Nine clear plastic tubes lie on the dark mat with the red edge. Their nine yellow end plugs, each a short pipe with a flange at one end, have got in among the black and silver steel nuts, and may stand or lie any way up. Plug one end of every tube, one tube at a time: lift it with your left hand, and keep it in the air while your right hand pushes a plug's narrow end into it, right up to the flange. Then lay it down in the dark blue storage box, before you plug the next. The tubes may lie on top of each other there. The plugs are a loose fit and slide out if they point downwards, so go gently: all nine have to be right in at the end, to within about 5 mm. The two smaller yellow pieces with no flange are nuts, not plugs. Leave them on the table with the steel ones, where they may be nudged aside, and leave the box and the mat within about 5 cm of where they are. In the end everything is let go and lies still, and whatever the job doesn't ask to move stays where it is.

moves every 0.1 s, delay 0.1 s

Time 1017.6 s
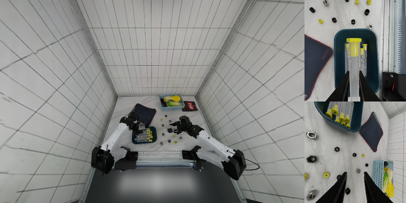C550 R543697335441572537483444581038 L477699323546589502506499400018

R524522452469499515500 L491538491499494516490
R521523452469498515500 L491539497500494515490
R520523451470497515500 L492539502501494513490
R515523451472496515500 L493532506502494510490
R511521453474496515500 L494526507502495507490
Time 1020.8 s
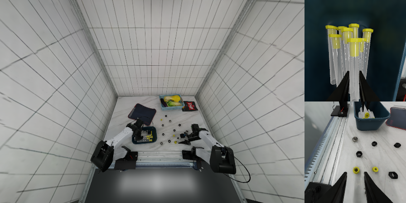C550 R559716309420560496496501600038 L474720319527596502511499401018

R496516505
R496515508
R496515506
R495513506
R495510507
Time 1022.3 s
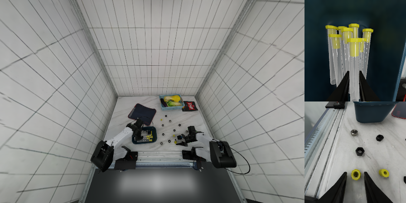C550 R556727310421561497497501600038 L474720319527596502511499401018

hold
hold
hold
hold
hold
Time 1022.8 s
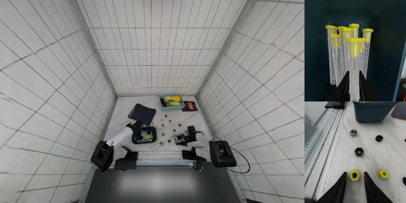C550 R555727310421561497497500600038 L474720319527596502511499401018

hold
R500500499499500500469 L500500500500500500514
R500500499499500500469 L500500500500500500506
R500500499499500500486 L499492500
R501500499500500500495 L498485501
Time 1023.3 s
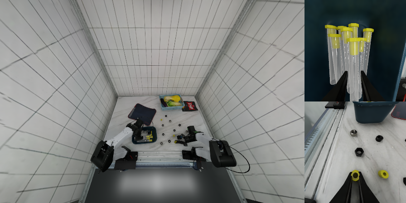C550 R555727310421561497497501600014 L474720318527596502511499401025

R501495499500500500495 L498477501
R500491499500500500495 L500470504
R501489500500500495490 L497461508503497499500
R501489502501499490490 L493455511502493499500
R502491504501500487490 L491454512501490499500
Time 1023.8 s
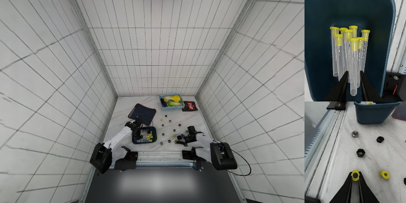C550 R555726309421561496495501600014 L473712318526596502513498401024

R505494504500501483490 L486458518501488500500
R507497504500503480490 L483464522500486500500
R507497505500503478490 L481469525499485501500
R508497507501504477490 L481476530499486501500
R509496509502504477490 L480481534500486500500
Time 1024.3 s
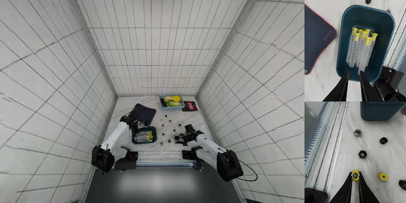C550 R554723308433574493491501600014 L467698327526596507530499404024

R510496510503505478490 L480485536501486500500
R510495512504505478490 L480488539502486500500
R510494512504505477490 L481489541502487500500
R510494513504505478490 L481491542503487500500
R510496514505505478490 L481494544503486500500
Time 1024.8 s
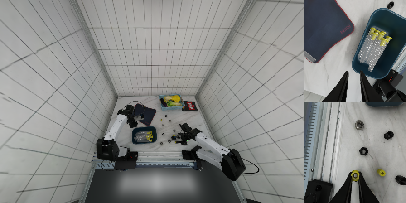C550 R555721308453588493490503599014 L459695341524597510547497412024

R511498515505504478490 L481496546504485500500
R510497515506503478490 L481497547504485501500
R509499516506503478490 L480499549505484501500
R509500515507503479490 L479500550505484502500
R509501515507503480490 L478501549505483502500
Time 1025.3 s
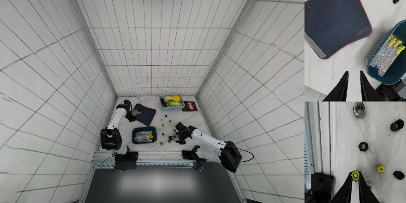C550 R556722309477597493489505599014 L452697355522597512562495422024

R509501514508503480490 L478503549505483502500
R507500515508502479490 L477505550505483502500
R506500514508502480490 L478506549505483502500
R506500514508502480490 L478508550505483502500
R507500513508502480490 L478510549505482503500
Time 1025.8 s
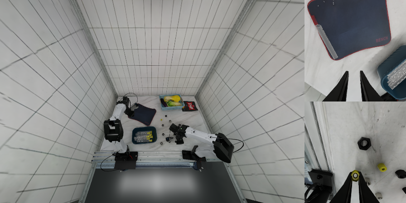C550 R557724310502600495489506599014 L446702371519597516576496435024

R507500513507501480490 L478510548505483503500
R507499513507501482490 L479513548505482503500
R506499512507501484490 L479515546505483503500
R506498510507500486490 L481515543505484503500
R505497510506500489490 L484510535505487503500
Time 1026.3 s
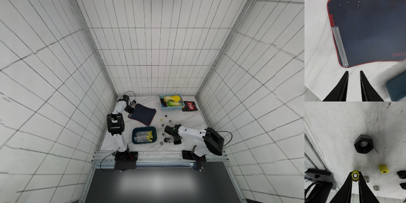C550 R558727311523597497490506599014 L440710385515597519587497451024

R505497510506500492490 L486508530506488503500
R504497510505500495490 L488506527506490503500
R503497509505500496490 L489507525505491502500
R502497508504499497490 L489507523505492502500
R502497508504499497490 L490505521505493502500
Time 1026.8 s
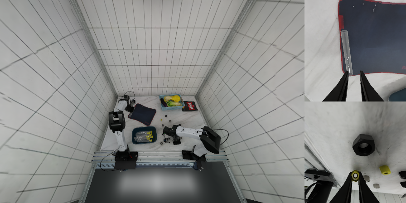C550 R559728311528596498492505600014 L438715391512597521592497461024

R502497508504499497490 L490503520505494503500
R502498508504499497490 L490503520504494503500
R502498509504498497490 L490504519504494503500
R501498508504498498490 L491502517504495503500
R500499507504499499490 L492499515504496503500
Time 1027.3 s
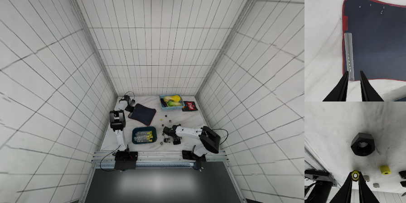C550 R559728312529596498492504600014 L437718394511597522594498465024

R500500506503499499490 L492497514504497502500
R500500506503499499490 L492497513504498502500
R500500506503499499490 L493497513504498502500
R500500506503499499490 L493497512504498502500
R500500506503499499490 L493497511503498502500
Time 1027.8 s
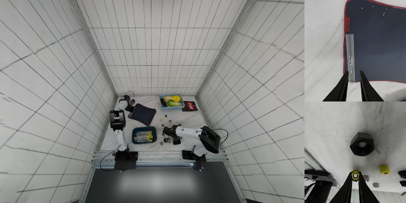C550 R559728312530596499492504600014 L437719395510597523594498466024

R500500506503499499490 L495498507502499502500
R500500506 L497499503
R499500505
R499500503
R498500502
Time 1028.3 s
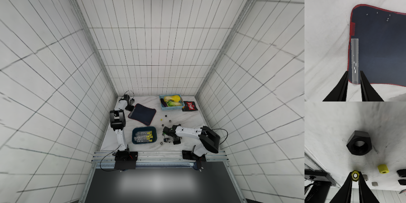C550 R560728313531595501491502600014 L435718398508596526595501468024

R498500501
hold
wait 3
R499500501500500501524
R499499500500500501524
R499499500500500501519
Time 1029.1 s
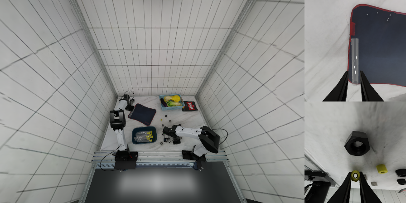C550 R559728314530595502491501600027 L435718398507596526595501468024

R501497499
R502492498498500506500
R502487498498500512500
R504484498498499520500
R507484496497499524500
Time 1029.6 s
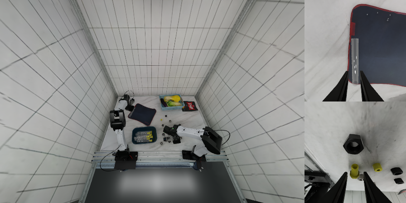C550 R558726315523597503492499600037 L435718398507596526595501468024

R510488494495498525500
R508491494494496526500
R507495493495495525500
R505497492495493523500
R502497492496493521500
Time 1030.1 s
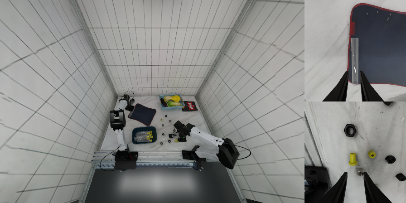C550 R563720316492600501496499600037 L435718398507596525595501468024

R501497493497493518500
R500497492498493517500
R501496492498494516500
R500497492498495513500
R498499491497495509500
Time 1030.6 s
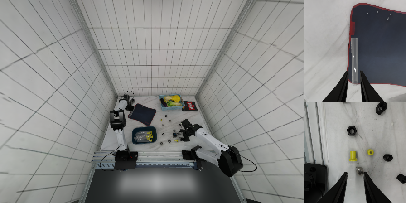C550 R566719316473596499495499600037 L435718397507596525595501468024

R497501489497495506500
R498502489497496504500
R499502490497498503500
R499502490497499502500
R500501492498499502500
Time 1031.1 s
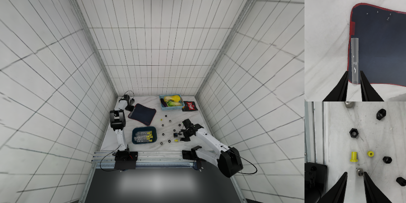C550 R565718315468595497491500600037 L435718397507596525595501468024

R500500495
R500500498
hold
hold
hold
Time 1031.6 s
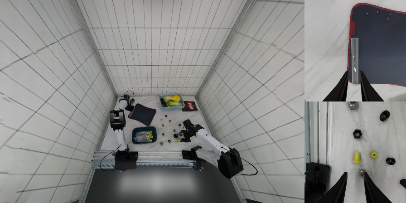C550 R565719314467594496490501599037 L435718397507596525595501468024

R496510502500501500500 L501508502
R494517503500502500500 L502515504499500500500
R493517504 L502516505
R491514506 L501519507
R491512508503503500500 L500520508
R491512507502503500500 L501520507499500500500
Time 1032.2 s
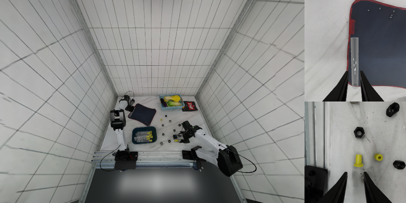C550 R564724313467594494490503599037 L435721398508597524595501468024

R493511507502503500500 L501518507
R494509508502503500500 L501516506
R495508507503503500500 L502513507
R495508506502503500500 L502513508
R495509506502502499500 L502514508
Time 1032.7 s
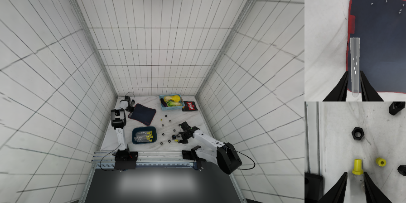C550 R562728313467594495492503600037 L435725398508597523595500468024

R495507506 L502515506499500500500
R496505506 L502512505
R498503506502502499500 L501510505
R499502505502502499500 L502506506
R499502504 L501503506
